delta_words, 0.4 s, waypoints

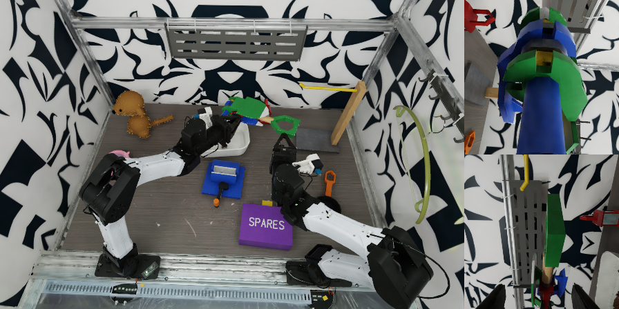R 158 654 493, 12 1 99, 1 100 -1, 55. L 19 667 600, 73 4 68, 2 -100 3, 12. Camera 925, 0 82 57, 100 0 0

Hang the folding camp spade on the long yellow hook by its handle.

R right 1 down 7 away 34 tipaway 1 ccw 4 tipleft 2 open 1 L left 1 up 2 away 1 tipaway 1 close 12
